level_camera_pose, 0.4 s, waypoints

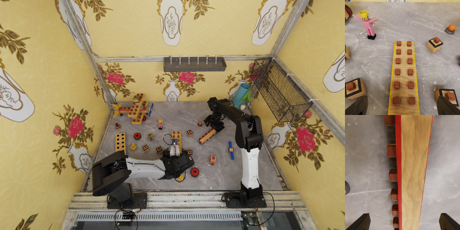R 260 817 561, -1 100 0, 64 1 -77, 76. L 3 769 384, 3 50 87, 100 -1 -3, 79. Camera 882, -1 76 65, 100 2 0
R565704390499600500564501423076 L501692346503550587600499497079

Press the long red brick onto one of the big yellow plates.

R566706390500600500564500423075
